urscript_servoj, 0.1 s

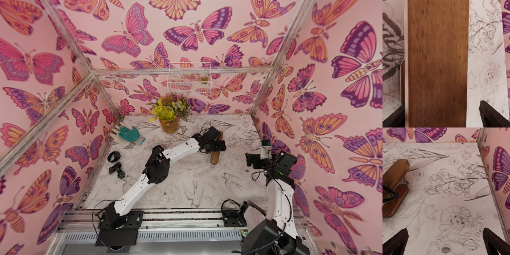R joints -37 55 32 -20 -29 -24, 272 -404 160, 81 2 -59, 1 -100 -2, 95. L joints -53 153 137 -36 11 -46, 373 -232 61, 23 -60 -76, -24 -79 56, 85. Camera -53 -51 798, 64 0 -77, -1 -100 -1
servoj([-0.6445, 0.9604, 0.5619, -0.3571, -0.5111, -0.4207]) # right
rq_move(0) # right
servoj([-0.9259, 2.6617, 2.3830, -0.6198, 0.1906, -0.8112]) # left
rq_move(27) # left

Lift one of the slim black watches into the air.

servoj([-0.9084, 2.5112, 2.2405, -0.6271, 0.1875, -0.8030]) # left
rq_move(24) # left
